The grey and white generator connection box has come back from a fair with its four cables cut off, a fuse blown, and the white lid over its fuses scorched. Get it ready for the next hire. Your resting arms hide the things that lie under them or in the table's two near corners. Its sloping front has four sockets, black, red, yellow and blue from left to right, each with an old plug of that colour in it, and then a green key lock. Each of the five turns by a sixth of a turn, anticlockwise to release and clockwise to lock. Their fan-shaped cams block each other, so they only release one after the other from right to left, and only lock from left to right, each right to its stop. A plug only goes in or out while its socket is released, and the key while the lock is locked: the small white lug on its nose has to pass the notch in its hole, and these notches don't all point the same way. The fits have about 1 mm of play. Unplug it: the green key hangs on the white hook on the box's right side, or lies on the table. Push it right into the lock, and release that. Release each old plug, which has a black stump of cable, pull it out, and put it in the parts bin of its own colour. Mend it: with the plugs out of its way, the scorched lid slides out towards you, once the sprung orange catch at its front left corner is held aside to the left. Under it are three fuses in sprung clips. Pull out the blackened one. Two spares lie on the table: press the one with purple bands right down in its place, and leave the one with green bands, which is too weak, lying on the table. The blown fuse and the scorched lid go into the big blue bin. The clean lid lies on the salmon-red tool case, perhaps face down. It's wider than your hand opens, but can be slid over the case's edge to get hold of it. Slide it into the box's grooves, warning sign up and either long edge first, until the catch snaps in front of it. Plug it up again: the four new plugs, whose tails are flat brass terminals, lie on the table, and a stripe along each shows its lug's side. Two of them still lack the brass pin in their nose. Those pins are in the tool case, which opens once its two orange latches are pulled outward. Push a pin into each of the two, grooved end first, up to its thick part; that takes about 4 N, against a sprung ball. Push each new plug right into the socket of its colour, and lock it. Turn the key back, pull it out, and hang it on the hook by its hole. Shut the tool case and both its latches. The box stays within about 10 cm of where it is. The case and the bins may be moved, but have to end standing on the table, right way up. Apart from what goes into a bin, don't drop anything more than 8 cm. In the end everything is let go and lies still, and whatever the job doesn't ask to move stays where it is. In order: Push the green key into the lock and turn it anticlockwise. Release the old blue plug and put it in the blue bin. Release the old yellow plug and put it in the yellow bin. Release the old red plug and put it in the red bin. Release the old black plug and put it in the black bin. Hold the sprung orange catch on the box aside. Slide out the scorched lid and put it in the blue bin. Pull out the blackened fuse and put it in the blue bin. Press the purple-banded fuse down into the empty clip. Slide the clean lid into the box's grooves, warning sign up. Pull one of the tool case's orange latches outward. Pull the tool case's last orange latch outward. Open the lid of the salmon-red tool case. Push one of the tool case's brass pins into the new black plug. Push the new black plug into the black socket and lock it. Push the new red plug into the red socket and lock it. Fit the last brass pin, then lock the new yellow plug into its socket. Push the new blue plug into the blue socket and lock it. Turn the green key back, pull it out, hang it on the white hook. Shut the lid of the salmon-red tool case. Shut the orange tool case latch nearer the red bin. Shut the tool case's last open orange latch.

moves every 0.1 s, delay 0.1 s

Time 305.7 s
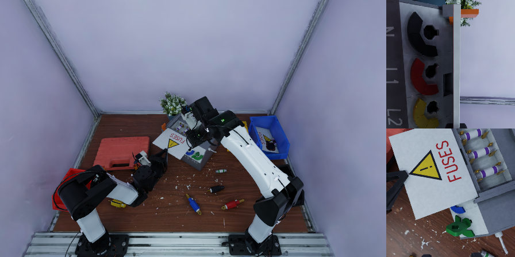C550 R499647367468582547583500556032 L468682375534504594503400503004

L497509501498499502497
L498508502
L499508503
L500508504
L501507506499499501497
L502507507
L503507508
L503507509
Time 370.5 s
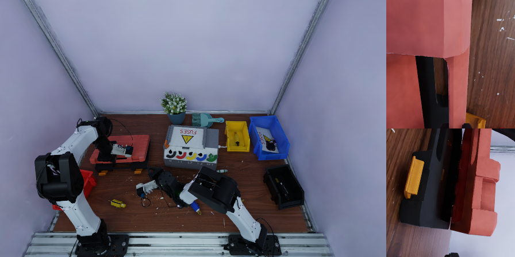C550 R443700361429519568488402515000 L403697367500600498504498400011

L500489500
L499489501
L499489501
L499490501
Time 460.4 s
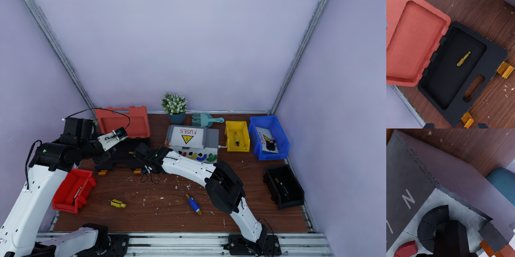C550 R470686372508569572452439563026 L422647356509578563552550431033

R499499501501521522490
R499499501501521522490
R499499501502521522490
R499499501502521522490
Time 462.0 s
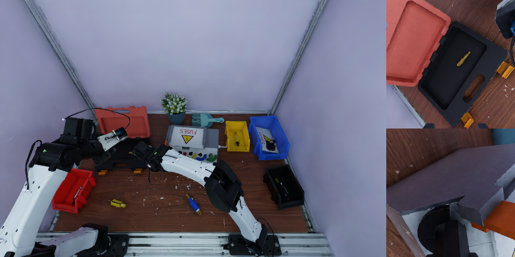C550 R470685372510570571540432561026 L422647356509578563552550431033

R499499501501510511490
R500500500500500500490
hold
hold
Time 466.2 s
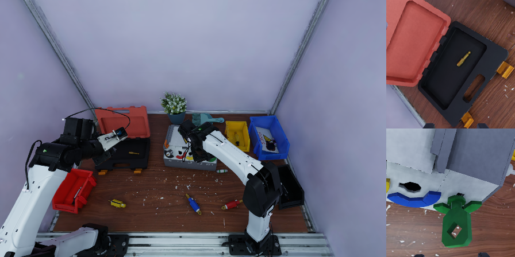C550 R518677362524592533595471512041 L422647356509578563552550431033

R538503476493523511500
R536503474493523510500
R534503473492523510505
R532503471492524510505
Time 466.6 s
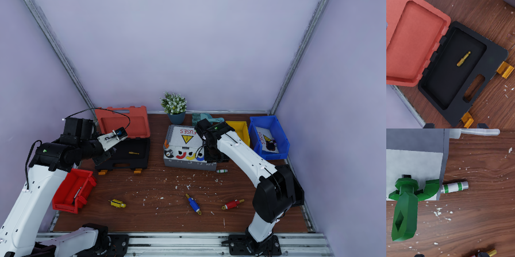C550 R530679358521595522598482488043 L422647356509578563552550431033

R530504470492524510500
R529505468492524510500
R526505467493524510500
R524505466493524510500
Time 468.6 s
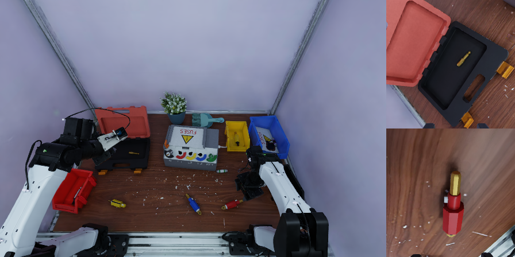C550 R551697324484598491535497406046 L422647356509578563552550431033

R497509491
R497508491499501502500
R498509490
R498507490
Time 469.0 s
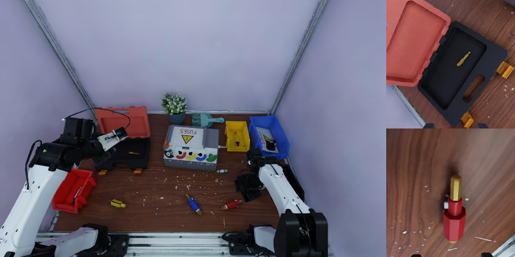C550 R551700324483598492533498406046 L422647356509578563552550431033

R498505490
R498502491
R499501491
R499501490
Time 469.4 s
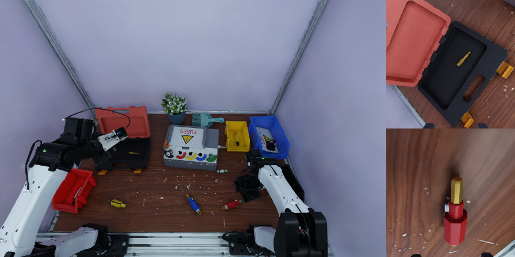C550 R551701324482598492533499405046 L422647356509578563552550431033

R499501489
R499500491
R500499493
R500500494
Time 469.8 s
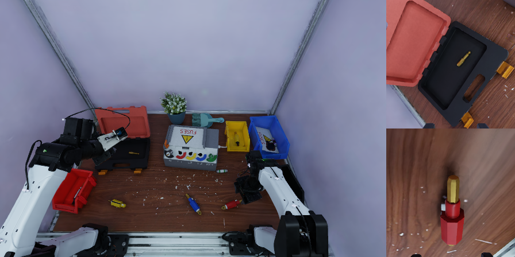C550 R550701323482598492533499405046 L422647356509578563552550431033

R500500496
R500500497
hold
hold
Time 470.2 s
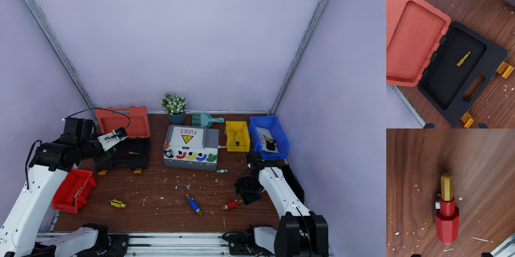C550 R550701321482598491533497405046 L422647356509578563552550431033

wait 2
R499503501
R498506501501501500500
R497508501
R497509503
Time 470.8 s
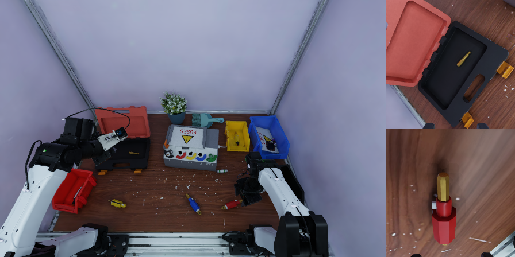C550 R550702320482598490533496406046 L422647356509578563552550431033

R496509506
R496509507502502499500
R496509507502502499500
R496510507502503499500
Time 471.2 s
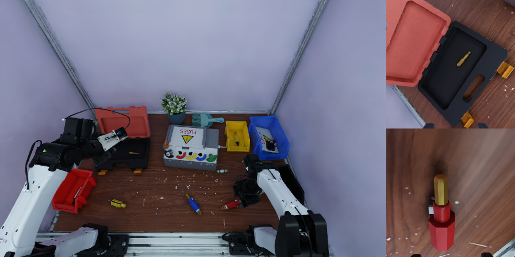C550 R549705320482598490533497406046 L422647356509578563552550431033

R497511506501503499500
R498511506501503499500
R498511506
R498511506
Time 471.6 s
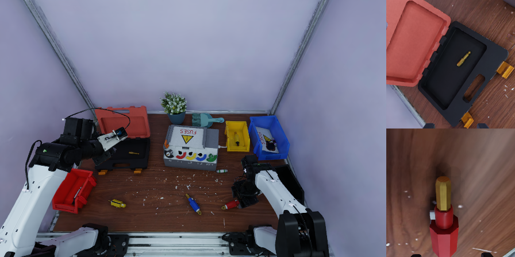C550 R548707320482598490533497405046 L422647356509578563552550431033

R498509505
R498509505
R498510505
R498512505
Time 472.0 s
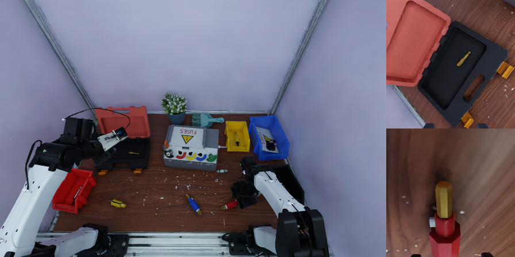C550 R548709320482598491532497405046 L422647356509578563552550431033

R499510505
R499509505
R498509505
R498511505
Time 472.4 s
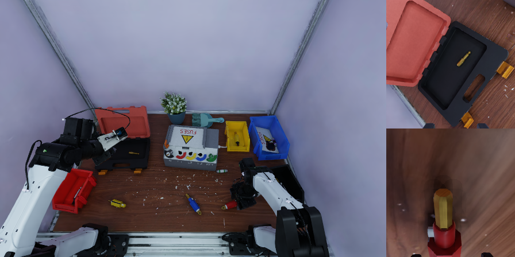C550 R547712320482598491532497405046 L422647356509578563552550431033

R498510504
R498510505
R498510505
R498511505
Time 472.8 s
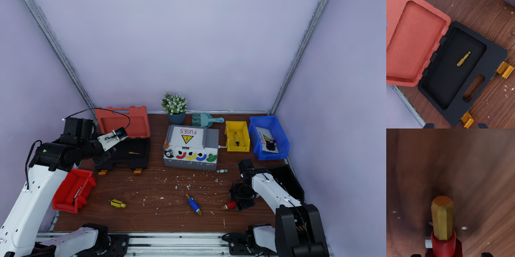C550 R547714320482598491532497405046 L422647356509578563552550431033

R499510505
R499507505
R499504505
R499503505501501500494
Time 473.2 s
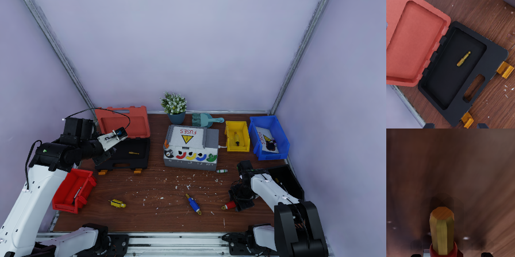C550 R546716320482598491532497405046 L422647356509578563552550431033

R500502504501501500494
R500502504
R500502503
R500502502
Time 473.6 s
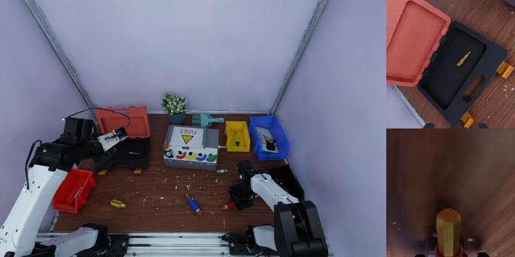C550 R546717321482598492532498405041 L422647356509578563552550431033

hold
R500500500500501499473
R500500499499500500473
R500500499499500500486
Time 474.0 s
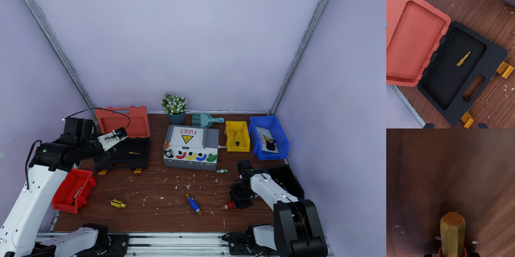C550 R546717321482598492531498405027 L422647356509578563552550431033

R500500499499500500489
R500500499500500500489
R500500499500500500489
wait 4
R503486500 L514504499502502499506
R506472501 L529507499503503497506
R509458503 L541510498505503496500
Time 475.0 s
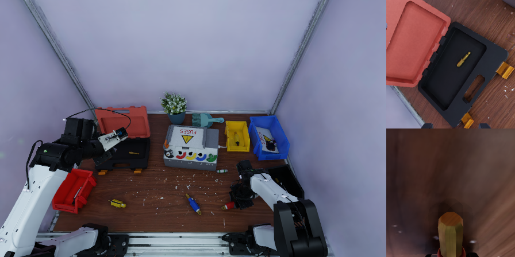C550 R546716320482598491530497405026 L424648356510578562551550430037

R507461506 L530504500505500496500
R494465503500496503490 L527501500507497494507
R482470499498493506490 L528500499508496492507
R473466502499492509490 L535503495508498492500
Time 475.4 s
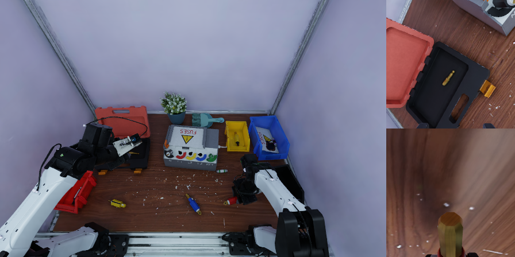C550 R547706322481598492530498405026 L436652354517576563548550427044

R476473504500494509490 L527500497507498493500
R471476504499494510490 L525498496507496491506
R466478504498494512490 L527498493507496490506
R458475507499492514490 L534501488507498489500
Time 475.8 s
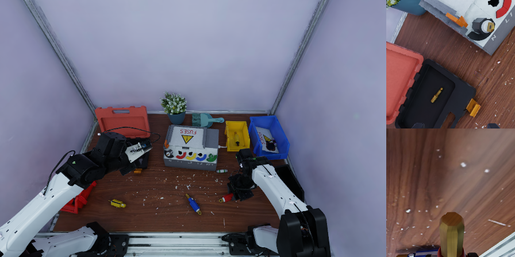C550 R540699323475596490538500407026 L447655350523572565548550428049

R466479507500495512490 L525498492506497491500
R465478507501496512490 L523498492506496489506
R463477508500495513490 L525498488506497488506
R456473510501494515490 L530501483506498487500
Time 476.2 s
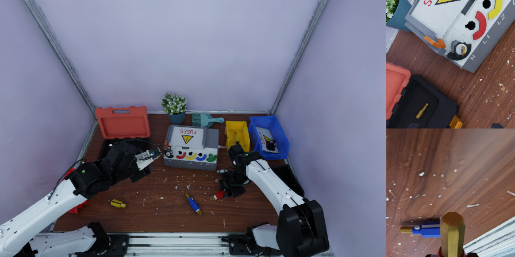C550 R529695325466593487544503410026 L457657345531568566549548427055

R464477510501495513490 L524498487505498488500
R463477509501495514490 L521496487504497487506
R461476510501495515490 L522496483504497486506
R454472512502493517490 L526498477503498484500
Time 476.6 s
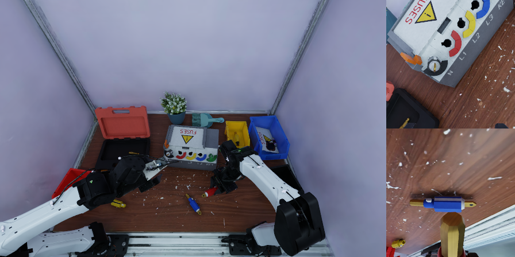C550 R519690326458589483549507413026 L467660338539564566550545426061

R462476511502495514490 L520497483503498487500
R461475511502495515490 L517497483502497486506
R459474511502494515490 L518497479502497484506
R455471512502493517490 L519499474501499483500
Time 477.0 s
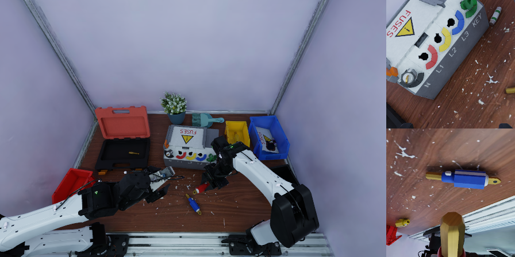C550 R509686328450584480554512416026 L474662329548560564552540424066

R462474511502495515490 L515497480501498485500
R466476510502495514490 L507492494501495488500
R470477508502496513490 L502490502502494492500
R470478508502496513490 L499491505502495494500
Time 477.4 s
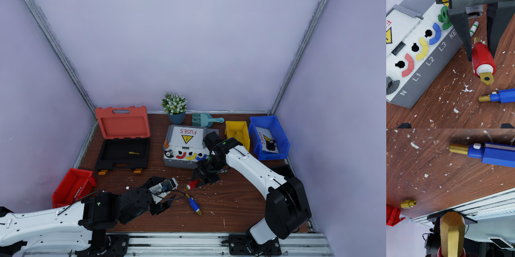C550 R500682330444579477557517420026 L479663321556555562553534422068

R473479508502496512490 L498493504501496496500
R476480507502496511490 L498494504501497497500
R479481507502497510490 L497495503501497497500
R481482506502497509490 L498495503501497498500
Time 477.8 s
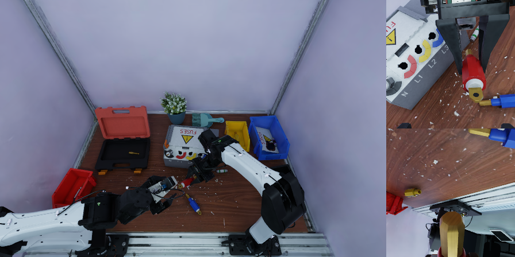C550 R494679331440576475558520421026 L479662322556553564556533424068

R482483506502497509490 L498496501
R482483507502497509490 L499499501
R482484506502497509490
R485484506503498508490
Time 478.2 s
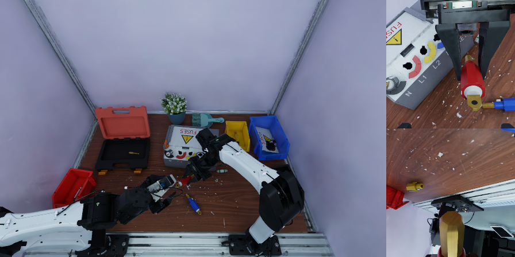C550 R491678332438574473559521422026 L479661323555552565558533425068

R487485505503498507490
R489486505503499507490
R490487505502499507490
R491487505502499506490
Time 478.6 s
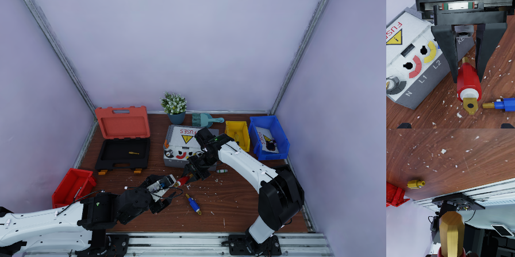C550 R490677332437573473559522423026 L479661323555552566558533426068

R491488504502499506490
R492489504502499505490
R495493503502499504490
R497497501
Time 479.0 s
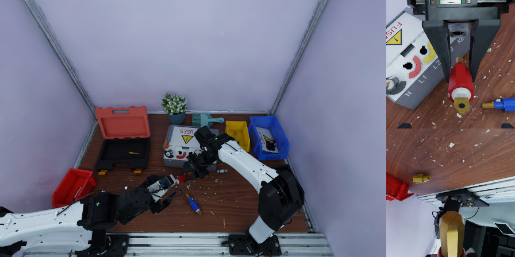C550 R488675333434571474558526423026 L479661322555552566558533425068

hold
hold
hold
hold
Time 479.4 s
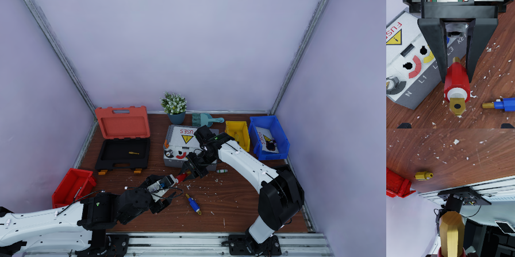C550 R488674333433570474558528424026 L479661322555552566558533425068

L501502502
L503503504
L504505506
L507506506
L505505506
L506505505
L506507505
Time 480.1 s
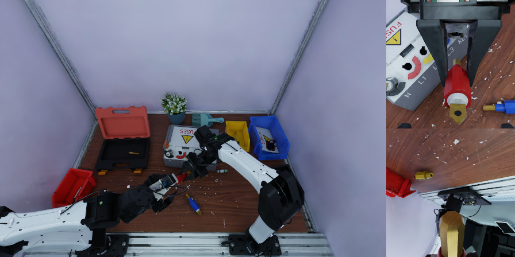C550 R487674333433570474558528424026 L480662324554552566559532426068

L507509506
L507510506
L507511506
L507511506
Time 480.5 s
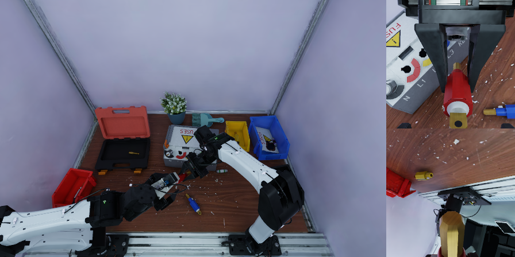C550 R487674333433570474558528424026 L482663325554552566559532426068

L507511506
L507511506500502500500
L507510506
L506510507
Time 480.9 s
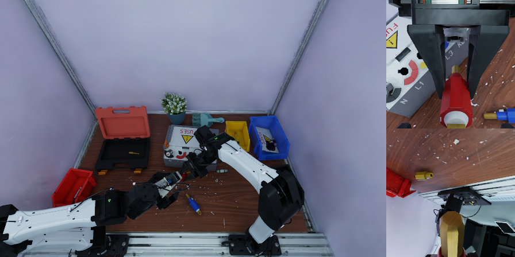C550 R487674333433570474558528424026 L483665327555552566559532426068

L507510507
L507510506
L507511506499503500500
L506511506
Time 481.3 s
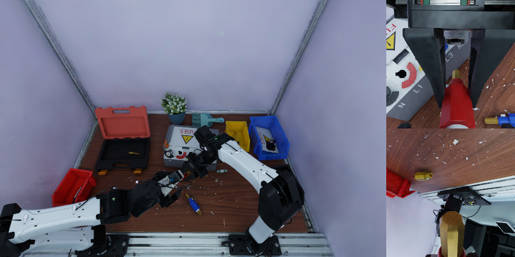C550 R488674333433570474558527424026 L485667329555552566559531426068

L506511506
L507511505
L506507504
L503504503
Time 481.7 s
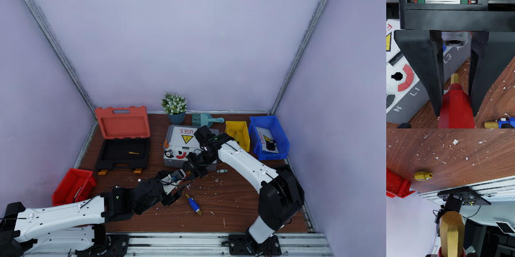C550 R488674333433570474558527424026 L487668331555552565559531425068

L502502501500502501472
L501501501500502500472
L501502501500502500485
L501501501
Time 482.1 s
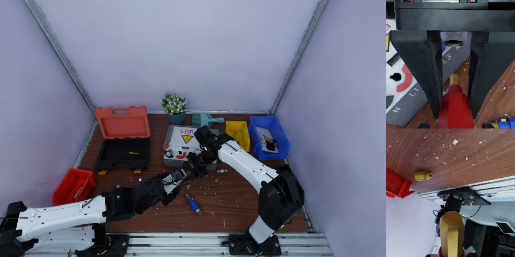C550 R488674333433570474558527424026 L487669331555552565559531425041

L501501501
L501501501
L501501501501501500474
L501501500501501500474
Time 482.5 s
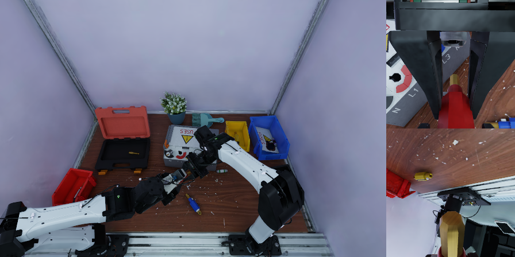C550 R488674333433570474558527424026 L487669331556553564558531424035

L501502500500501500486
L501502500500501500489
L500502500500500501489
L500501500500500501489
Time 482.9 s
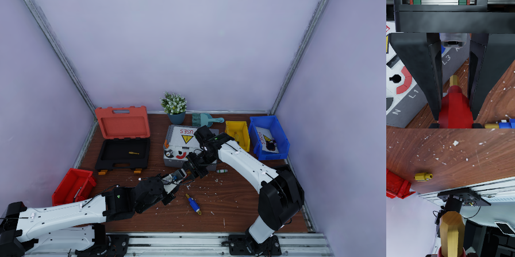C550 R488674333434570475558528424026 L487669331556552564558531424026

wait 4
R500500500
hold
R500500500500500500524
R500501500500500500524
R500500500500500500517
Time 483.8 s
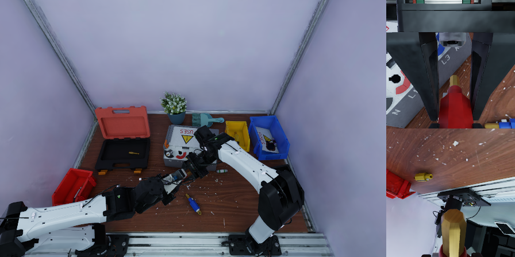C550 R488674333434570475558528424040 L487670331556553564557531424026

L499496500
L500495500
L500495500
L500495500
L500495500
R511491504501501499500 L500495500
R522481508 L500495500
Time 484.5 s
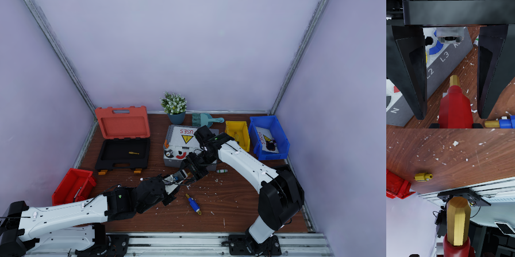C550 R488674333434570475558528424049 L487670331555554564556532424026

R525476510 L500495500
R534478506508500496500 L499498514500495504490
R540486496513498492500 L499500529499490510490
R534493492511498492500 L499501528499490510490
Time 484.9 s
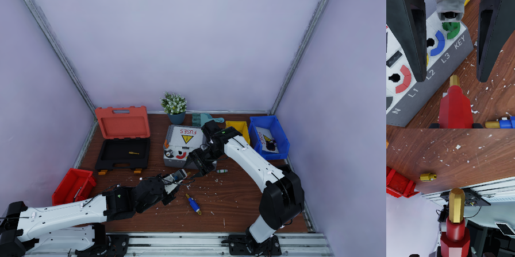C550 R495669336434572478558530424049 L487669332555554564557532425026

R537502491514499488500 L495509534498487515490
R540512491515499485500 L489515535496486519490
R547518491517500482500 L486517544496483522490
R551515493520500481500 L483518546495482524490
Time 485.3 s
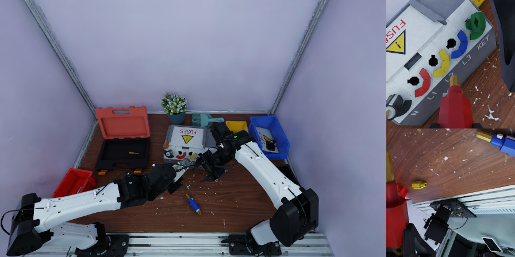C550 R505668332440579488562536430049 L489668343540560569562538431026

R552515495521500480500 L478521544495483525490
R552516496520500479500 L475522542494483525490
R539514500514501483500 L477520528495487520490
R540514500513501482500 L481517513497492515490
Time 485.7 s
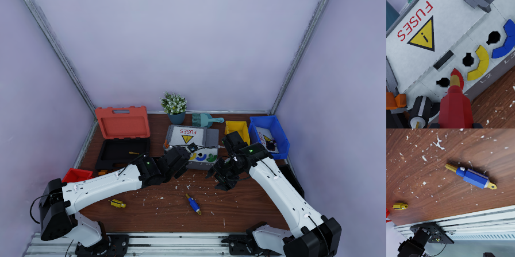C550 R519671327453588503568538438049 L487671358517568571564547440026

R543515500514501481500 L486513502498496510490
R537513500511501484500 L490510500499497507490
R537511499512501483500 L492509501499498506490
R535511500511501483500 L493508501499498505490
